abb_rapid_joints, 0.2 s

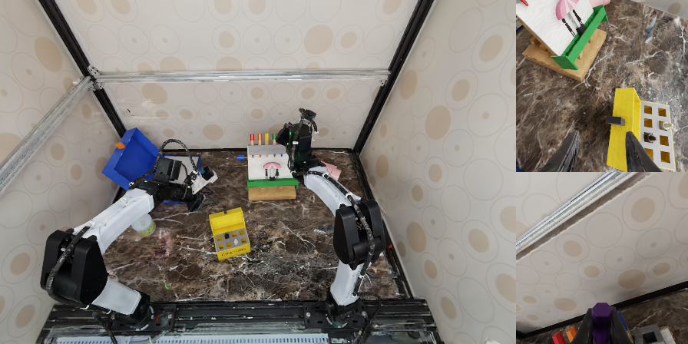R joints 17 104 84 12 13 33, 558 -176 327, 99 7 -14, -1 -86 -52, 15. L joints -16 88 66 -31 39 35, 337 97 197, 26 -74 -62, -92 -39 8, 44. Camera -127 -55 897, 64 -1 -77, -1 -100 0
T_ROB_R: MoveAbsJ [17.1,104.3,84.2,11.9,12.7,32.8], vmax, fine, tool0;
T_ROB_R: g_MoveTo 15.1;
T_ROB_L: MoveAbsJ [-15.9,88.5,65.8,-31.4,39.4,35.3], vmax, fine, tool0;
T_ROB_L: g_MoveTo 44.0;

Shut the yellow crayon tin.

T_ROB_R: MoveAbsJ [15.1,108.1,87.6,16.0,16.9,25.3], vmax, fine, tool0;
T_ROB_R: g_MoveTo 0.0;
T_ROB_L: MoveAbsJ [-14.1,95.6,70.4,-41.1,47.0,40.1], vmax, fine, tool0;
T_ROB_L: g_MoveTo 45.2;
